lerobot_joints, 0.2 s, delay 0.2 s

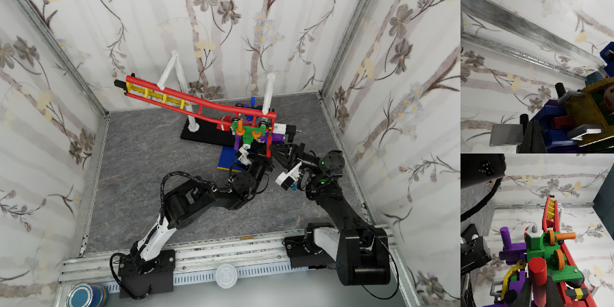R joints -5 59 22 55 -68 -74, 262 -169 289, 44 89 10, -5 -9 99, 14. L joints -64 132 73 78 -30 -105, 333 -181 208, 81 -52 28, 1 47 88, 0. Camera -129 -4 961, 50 -3 -86, -10 -99 -2
{"right_j1.pos": -4.6, "right_j2.pos": 59.0, "right_j3.pos": 22.4, "right_j4.pos": 54.7, "right_j5.pos": -68.1, "right_j6.pos": -74.1, "right_grip.pos": 15, "left_j1.pos": -64.2, "left_j2.pos": 131.8, "left_j3.pos": 72.7, "left_j4.pos": 78.3, "left_j5.pos": -30.2, "left_j6.pos": -105.3, "left_grip.pos": 0}

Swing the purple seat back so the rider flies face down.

{"right_j1.pos": -3.3, "right_j2.pos": 56.1, "right_j3.pos": 23.1, "right_j4.pos": 47.8, "right_j5.pos": -64.9, "right_j6.pos": -75.3, "right_grip.pos": 0, "left_j1.pos": -64.2, "left_j2.pos": 131.8, "left_j3.pos": 72.6, "left_j4.pos": 78.5, "left_j5.pos": -30.1, "left_j6.pos": -105.3, "left_grip.pos": 0}
